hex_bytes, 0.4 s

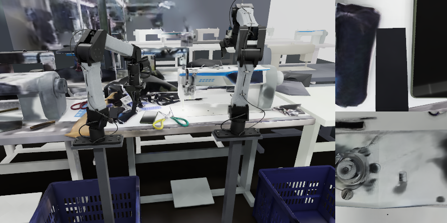R 324 198 1221, -4 87 48, 99 -1 11, 85. L -167 402 1128, -1 100 6, 99 1 -13, 19. Camera 510, 0 38 92, 100 1 0

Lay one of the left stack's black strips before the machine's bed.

800800800800800800112745D88753799900C14D2C
